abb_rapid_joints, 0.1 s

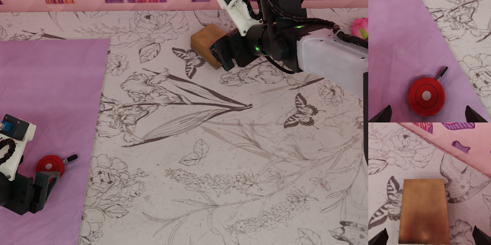R joints 19 140 108 -8 -16 -15, 593 -55 63, 60 49 -63, 64 -77 2, 90. L joints 11 75 21 5 24 25, 303 291 55, 67 -29 -68, -40 -92 0, 77. Camera -3 -1 703, 53 5 -85, 2 -100 -4
T_ROB_R: MoveAbsJ [18.9,140.2,107.8,-8.3,-15.8,-14.5], vmax, fine, tool0;
T_ROB_R: g_MoveTo 89.6;
T_ROB_L: MoveAbsJ [11.0,75.1,21.3,5.4,24.4,25.1], vmax, fine, tool0;
T_ROB_L: g_MoveTo 76.9;

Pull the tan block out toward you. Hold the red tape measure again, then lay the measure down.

T_ROB_R: MoveAbsJ [20.3,149.7,119.2,-10.8,-14.9,-13.3], vmax, fine, tool0;
T_ROB_R: g_MoveTo 90.1;
T_ROB_L: MoveAbsJ [8.4,86.2,19.6,20.4,21.3,21.4], vmax, fine, tool0;
T_ROB_L: g_MoveTo 77.7;
